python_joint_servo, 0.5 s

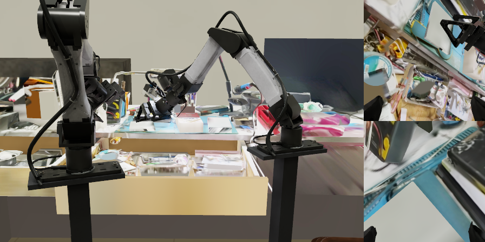R joints 32 132 80 14 -6 6, 486 18 28, 61 52 -60, 55 -82 -16, 90. L joints -12 67 30 -6 24 -35, 295 180 115, 57 -52 -63, 1 -77 64, 91. Camera -878 355 354, 92 -33 -23, -34 -94 0
right.servo_j([0.559, 2.296, 1.390, 0.246, -0.112, 0.106])
right.gripper.move(0.090)
left.servo_j([-0.208, 1.176, 0.519, -0.109, 0.413, -0.608])
left.gripper.move(0.091)

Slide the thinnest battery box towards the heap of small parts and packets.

right.servo_j([0.566, 2.303, 1.390, 0.240, -0.115, 0.106])
right.gripper.move(0.092)
left.gripper.move(0.092)
